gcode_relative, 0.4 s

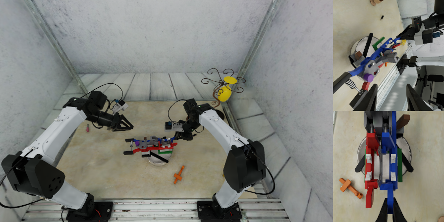R 301 -111 169, -4 52 -86, 100 7 -1, 8. L 300 119 269, 0 -82 -57, -31 -54 78, 38. Camera -55 -55 792, 66 -1 -75, -1 -100 0

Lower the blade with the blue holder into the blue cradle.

T1 G91 G1 X-0.5 Y0.0 Z0.2 A0.2 B0.1 C0.0 S5.7
T2 G91 G1 X0.0 Y0.0 Z0.0 A0.0 B0.0 C0.0 S39.3
